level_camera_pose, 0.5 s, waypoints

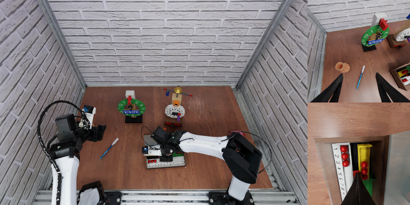R 34 848 312, -26 96 10, -4 -11 99, 0. L -268 657 381, 17 63 76, 98 -2 -21, 72. Camera 896, 0 79 62, 100 0 0
R509712328474596510496489599000 L433664345517563576598498479072

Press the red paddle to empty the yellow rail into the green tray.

R512703327474596509496490599001
